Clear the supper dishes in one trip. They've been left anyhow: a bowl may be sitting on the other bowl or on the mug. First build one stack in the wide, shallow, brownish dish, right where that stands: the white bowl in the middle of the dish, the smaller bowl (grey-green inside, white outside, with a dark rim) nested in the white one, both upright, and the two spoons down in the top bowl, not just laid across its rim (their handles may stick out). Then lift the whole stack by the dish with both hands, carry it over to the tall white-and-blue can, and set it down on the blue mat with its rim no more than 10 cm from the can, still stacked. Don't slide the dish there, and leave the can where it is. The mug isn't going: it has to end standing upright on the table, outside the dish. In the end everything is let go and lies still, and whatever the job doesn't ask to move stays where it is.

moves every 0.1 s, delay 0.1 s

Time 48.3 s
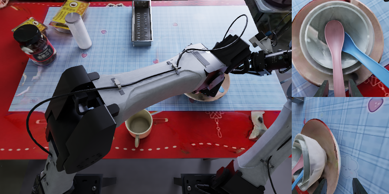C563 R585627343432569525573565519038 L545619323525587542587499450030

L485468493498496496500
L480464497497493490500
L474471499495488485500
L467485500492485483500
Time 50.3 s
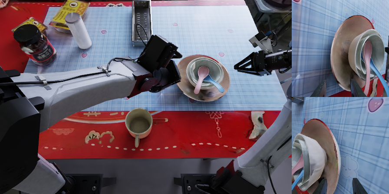C563 R585627343432569525573565519038 L524622329552574543578438513036

L495522495491495496500
L494519494492497498500
L492517493493498499500
L492514493494499500500
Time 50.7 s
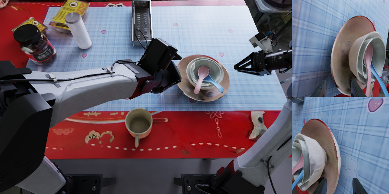C563 R585627343432569525573565519038 L525624329553573543575436517036

L492514493495499501500
L491514494495500501500
L491513494495500501500
L491513494495500501500
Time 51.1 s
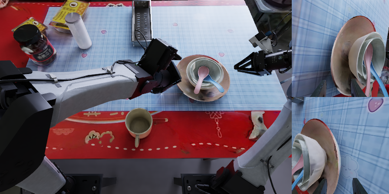C563 R585627343432569525573565519038 L525624329553573543574435518036

L492513493495500501500
L492513493495500501500
L492514493496500501500
L492514493496500501500
L492514493495500501500
L491514493495500502500
L491514493495500502500
L491514493495500502500
L491513493495500502500
L491513493495500502500
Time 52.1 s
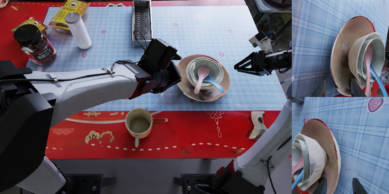C563 R585627343432569525573565519038 L524624329553573543574435519036

L493512494496500501500
L493511494496501501500
L493511494496501501500
L494510495497500501500
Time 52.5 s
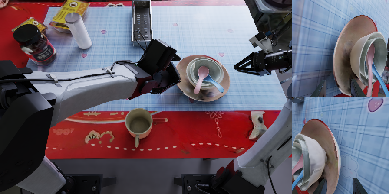C563 R585627343432569525573565519038 L524624329553574542574436519036

L494510494497500501500
L494510495497500501500
L494510495497500501500
L495509495497500501500
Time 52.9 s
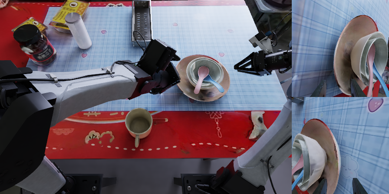C563 R585627343432569525573565519038 L524625329553574542574436519036

L494509495497500501500
R487505501 L503515501497501500500
R474511502500499499500 L512522507497501500500
R467516501 L518527509
R469510502 L523520511
R481499503 L520507509501501497500
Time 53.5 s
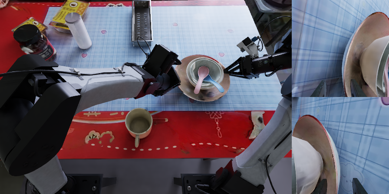C563 R576637344431570521573566520038 L526635331551577539576439522036

R490494502501503500500 L517501506502502497500
R494490500502503500500 L513498503501502497500
R496489500502502500500 L511497503
R496487499502502499491 L509496502501501498493
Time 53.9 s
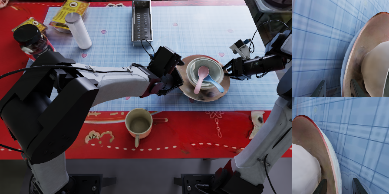C563 R574639345431569522573566518038 L529637333551576539576438521036

R497487500502501499491 L509495502501501498493
R498486500502501499466 L508494501501501498467
R499486500502501499470 L508494501501501498470
R500487500503501499491 L507495500501501498491
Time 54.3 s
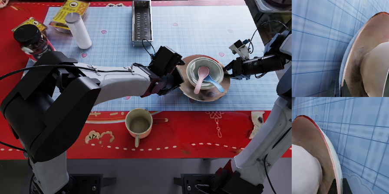C563 R573639345431569522572567518009 L530637333552576539575438520005

R500488500502501498492 L506496500
R500488500502501498492 L506496500
R500488500502501498492 L506496500
R503474502504501498492 L507476501502501496496
R506460504506501498492 L508456503504501494496
R504443506508501498492 L508435505506501492496
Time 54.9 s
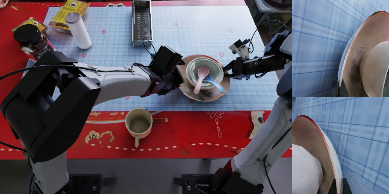C563 R573638344431569521572567517009 L529637333551577538576439521005

R502428509509502498492 L509414509509500490496
R502432513512502498492 L509418512510500489496
R503443515514502498492 L510430513511500489496
R488457513511502500492 L494444512509500491496
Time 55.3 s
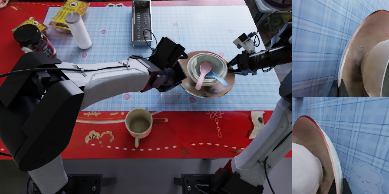C563 R574627344433571521574565518009 L530627333553576538576437520005

R473464511508501502492 L477451510507500494496
R466463509507501502492 L470452510506500494496
R460465509507501502492 L464455510507500494496
R458470508507501502492 L462461510507500493496
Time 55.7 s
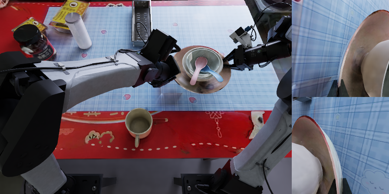C563 R567624346432570521573565518009 L523624334552576539576438519005

R461475506506501502492 L465466508506500494496
R461477506505501502492 L464469507506500494496
R460477506505501501492 L463469508506500494496
R463476506505501501492 L465469507506500494496
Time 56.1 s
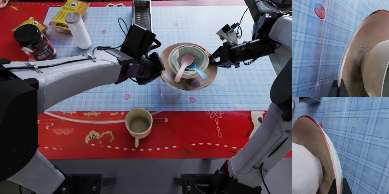C563 R552624348432570522573565519009 L509623336552576539576438519005

R462475506505501501492 L464469507506500494496
R461476505505501501492 L462470507506500494496
R464477504505501500492 L466471506506501494496
R463477505505501501492 L464472506506501494496
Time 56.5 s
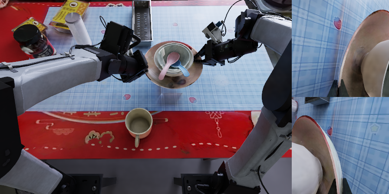C563 R541623350432570522573565519009 L498623338552576539576438519005

R462477505505501501492 L463472506506500494496
R464477505505501501492 L466472505506500495496
R463476505505501501492 L464471506506500495496
R462476506506501501492 L463471508507501495496
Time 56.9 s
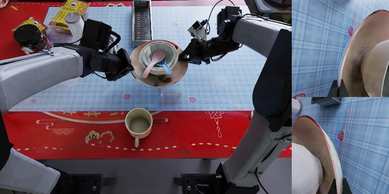C563 R527623351432570522573565519009 L484623340552576539576438519005

R465476506506501501492 L466470508507501494496
R464476508506501501492 L466472509506500495496
R464477511506501501492 L466474511506500495496
R465477513507501501492 L467475513506500495496
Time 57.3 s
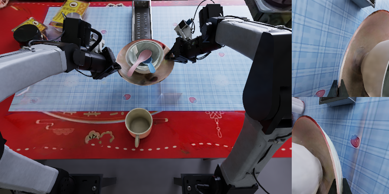C563 R515623352433571522574565518009 L471623341552576538576438519005

R462476514507501502492 L464474514506500496496
R461476515507501502492 L463475515506500496496
R464477516507501502492 L466477516506500495496
R462478518507501502492 L464478517506500495496
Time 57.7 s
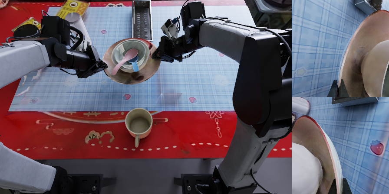C563 R502622353433570523574565518009 L459622342553576538576438518005

R459479518507500502492 L461480516506499496496
R461479517507500502492 L464480515506499496496
R460478518507500503492 L463480515506499496496
R458478518507500503492 L461480516506499497496
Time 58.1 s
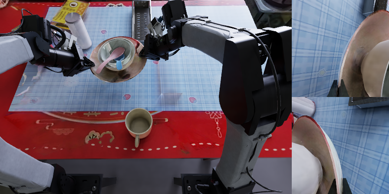C563 R490622355433571523574564518009 L447622344553576538576437519005

R462478518508500503492 L464480516506499497496
R467487516508501503492 L469489515507499497496
R472496516507500503492 L474499514507499496496
R482507511505500502492 L484509509504499496496
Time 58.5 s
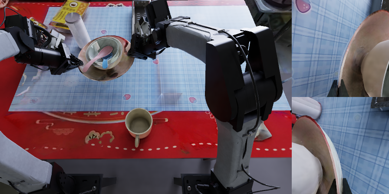C563 R480624357433570524574565519009 L436624346553575539576437517005

R490514507504500501492 L492515504502499495496
R496510506504500502492 L498510503503498496496
R498509503503500501492 L500509500502498495496
R498512500 L500511497500498495496
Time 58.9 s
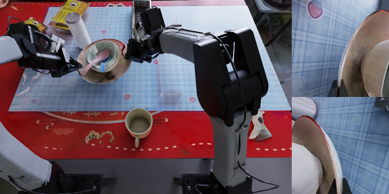C563 R478631358433570525574564519009 L434631347553575540576437516005

R499515500501500501492 L500513497500498496496
R500514499500500500492 L499510495499498496496
R501512498499500499492 L499507494498497496496
R501509498499500499492 L499502495498497497496
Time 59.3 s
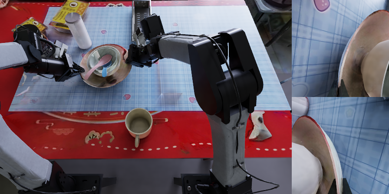C563 R478637357433571524575564518009 L435637346554575538576437517005

R502509498499500498492 L498500495498497497496
R502506499499500499514 L498497496499497497514
R501503499500500499510 L498495497500497497514
R501501500500500499519 L498493497500497498523
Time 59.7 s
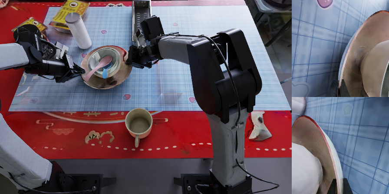C563 R478638356434571523575564517015 L435637346554575538575437519012

R501498501501500500511 L498492498501499498513
R510487499502500500506 L492478496503499499506
R520476496 L485465494505499500500
R526466492 L480454491507500500500
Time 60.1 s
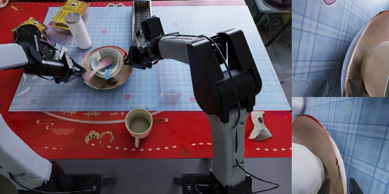C563 R479638355434572522575564517030 L434637344554576537574436523029

R529457492505500501500 L478445491510501501500
R527451489506500502500 L482444485509502501500
R523452482504500501500 L486447478506502500500
R519454478 L489447477506502500500
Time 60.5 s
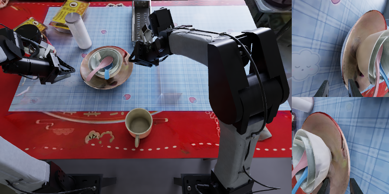C563 R486625350433571522574565517030 L427625336554577535573437527029

R517455477503500500500 L489446479508503501500
R514469486503500500500 L493458489510503501500
R511483495503501500500 L496470498510503501500
R510496500 L500481501508502500500
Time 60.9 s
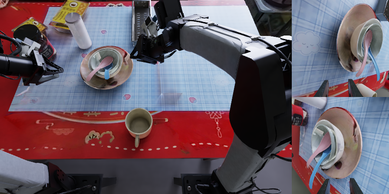C563 R488613345432570522574565518030 L424616330553577536573437526029

R510501500 L501485501506502499500
R510501500 L501485501506501499500
R510500500 L501485501506501499500
R510500500 L501485501506501499500
R509500500 L501485501506501499500
R509500500 L501485501506501499500
R509499500 L501485501506501499500
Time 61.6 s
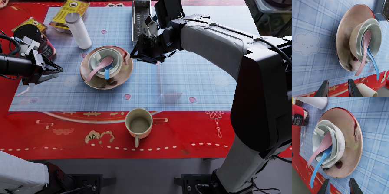C563 R488613345432570522574565518030 L424615331553576537574437524029

R509499500 L501486501505501499500
R509499500 L501490500504501500500
R509499500 L500495500
R509499500 L500497500
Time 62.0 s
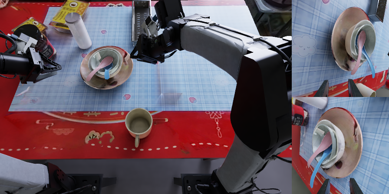C563 R488613345432570522574565518030 L425612331554575539574436521029

R509499500
R508498501
R505496502
R503496501
